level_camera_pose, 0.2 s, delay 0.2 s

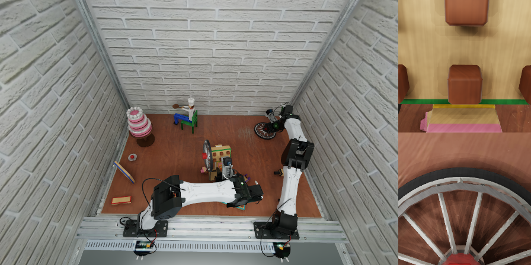R 478 852 707, -19 87 47, 94 1 35, 47. L 114 705 336, -18 44 88, 98 4 18, 31. Camera 889, 1 79 62, 100 -1 0
R619713427481587547594501535047 L528676334482544588598504518031

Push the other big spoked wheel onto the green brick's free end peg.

R619713428483587547594500535047 L528672335482537591598504518000
